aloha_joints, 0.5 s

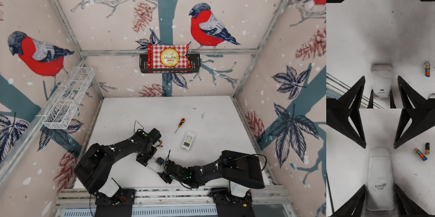R joints 76 101 33 26 14 11, 137 64 16, 41 64 -65, 84 -54 1, 59. L joints -40 89 52 -53 1 -97, 189 145 42, 0 0 -100, 84 -54 0, 68. Camera -117 55 875, 64 -1 -77, -1 -100 0
[-0.700, 1.559, 0.911, -0.924, 0.015, -1.695, 0.73, 1.322, 1.761, 0.569, 0.456, 0.247, 0.199, 0.63]

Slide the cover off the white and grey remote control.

[-0.712, 1.580, 0.886, -0.876, 0.015, -1.725, 0.90, 1.322, 1.776, 0.563, 0.476, 0.247, 0.199, 0.62]
